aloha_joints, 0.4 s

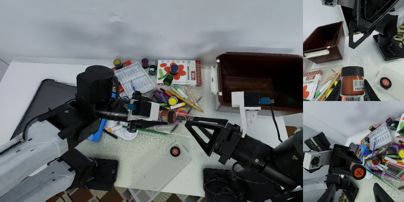R joints 21 7 18 -28 -38 46, 136 -76 209, 48 85 -23, 38 -44 -81, 59. L joints -27 58 23 0 58 42, 158 -2 173, 1 -95 -30, -98 6 -21, 32. Camera 50 2 557, 36 8 -93, 8 -100 -5
[-0.474, 1.010, 0.409, 0.001, 1.008, 0.741, 0.34, 0.368, 0.115, 0.315, -0.493, -0.657, 0.801, 0.63]

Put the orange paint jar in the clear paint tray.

[-0.482, 0.998, 0.388, 0.086, 1.050, 0.766, 0.27, 0.411, 0.335, 0.383, -0.452, -0.701, 0.802, 0.63]
